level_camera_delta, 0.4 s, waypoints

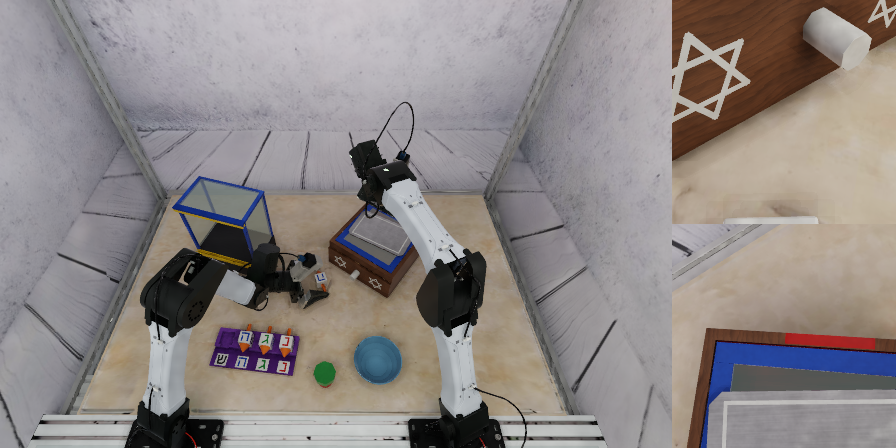R 127 654 647, 24 77 60, 84 14 -52, 60. L -46 860 524, 88 40 26, 28 2 -96, 92. Camera 879, 0 76 65, 100 0 0

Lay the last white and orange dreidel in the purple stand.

R500500500500500500501 L499502501499499500501
